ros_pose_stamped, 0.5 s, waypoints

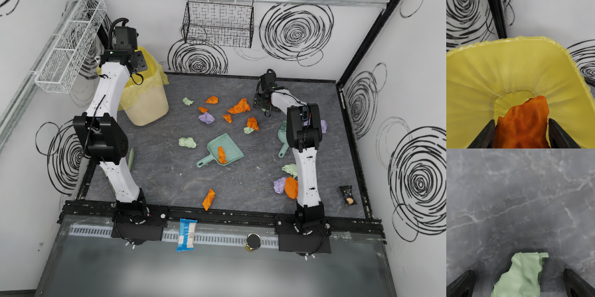R 565 -189 14, 49 -7 -87, -15 -99 0, 86. L 504 374 288, 66 34 -67, 46 -89 0, 49. Camera -198 -13 945, 48 2 -88, 6 -100 1
right_pose: {position: {x: 0.5653, y: -0.1888, z: 0.0140}, orientation: {x: 0.963, y: -0.073, z: 0.258, w: 0.019}}
right_gripper: {position: 0.0855}
left_pose: {position: {x: 0.5040, y: 0.3736, z: 0.2884}, orientation: {x: -0.889, y: -0.217, z: -0.393, w: 0.094}}
left_gripper: {position: 0.0489}

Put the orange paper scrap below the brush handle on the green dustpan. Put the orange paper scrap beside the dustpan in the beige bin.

right_pose: {position: {x: 0.5653, y: -0.1887, z: 0.0139}, orientation: {x: 0.963, y: -0.073, z: 0.258, w: 0.019}}
right_gripper: {position: 0.0860}
left_pose: {position: {x: 0.5022, y: 0.3742, z: 0.2994}, orientation: {x: -0.882, y: -0.220, z: -0.405, w: 0.097}}
left_gripper: {position: 0.0066}
